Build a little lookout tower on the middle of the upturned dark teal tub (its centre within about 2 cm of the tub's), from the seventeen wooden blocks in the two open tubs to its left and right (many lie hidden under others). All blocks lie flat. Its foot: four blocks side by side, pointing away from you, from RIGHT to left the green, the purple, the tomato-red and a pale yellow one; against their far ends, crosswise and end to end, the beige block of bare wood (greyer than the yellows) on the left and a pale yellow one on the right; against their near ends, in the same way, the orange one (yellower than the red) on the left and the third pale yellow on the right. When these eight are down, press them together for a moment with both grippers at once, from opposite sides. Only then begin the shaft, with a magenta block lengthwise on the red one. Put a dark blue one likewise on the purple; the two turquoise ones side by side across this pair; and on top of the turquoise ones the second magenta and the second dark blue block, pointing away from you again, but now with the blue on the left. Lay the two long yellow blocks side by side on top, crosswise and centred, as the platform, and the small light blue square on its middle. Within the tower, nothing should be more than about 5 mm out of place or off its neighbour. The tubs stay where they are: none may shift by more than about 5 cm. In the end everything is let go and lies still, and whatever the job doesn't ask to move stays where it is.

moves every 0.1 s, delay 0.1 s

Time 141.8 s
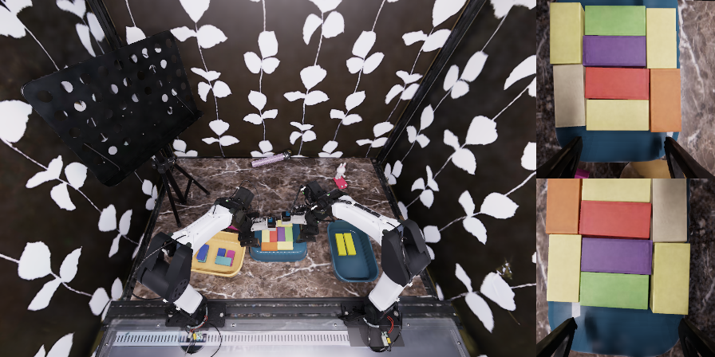C552 R529706343456590495498505600092 L494707338545590499497501400081

R501504502
R500502502
R500501501
hold
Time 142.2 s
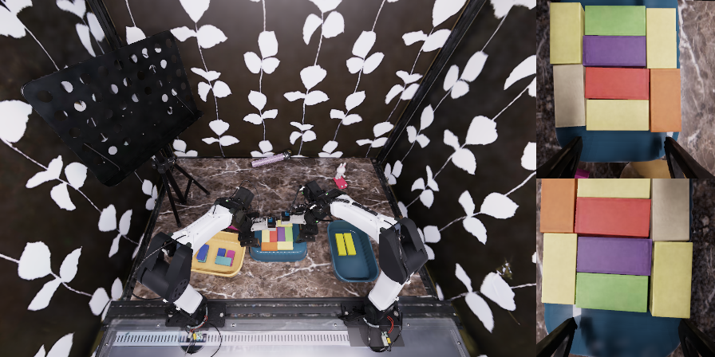C552 R529707344457590493498506600092 L494707338545590499497501400081

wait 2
R499500499
R498500498500499500500
R497500497
R497500497500498500500
R497500497
R497500497
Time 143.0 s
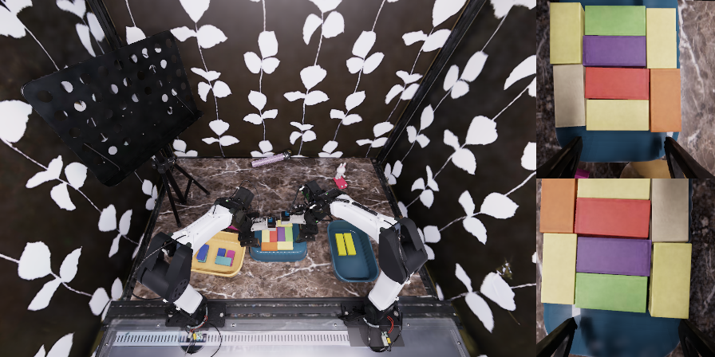C552 R529707344457590493498506600092 L494707338545590499497501400081

R496500496
R496500496
R497500497
R498500497
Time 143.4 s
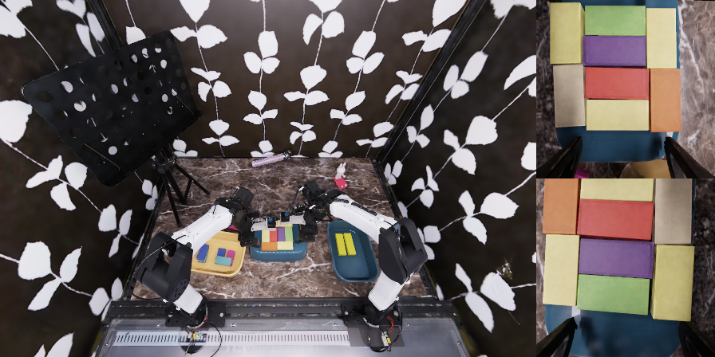C552 R528707344457590493497506600092 L494707338545590499497501400081

R498499498
R498500497
R498500498
hold
hold
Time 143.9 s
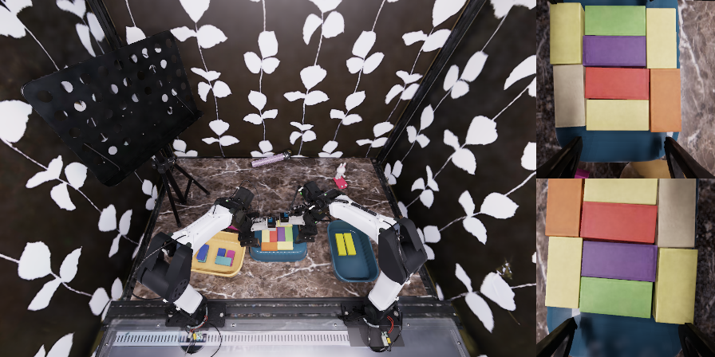C552 R528707343457590493496506600092 L494707338545590499497501400081

hold
R499499499
R499500498500499500500
R498500498
R498500498
R499499498
R499499499
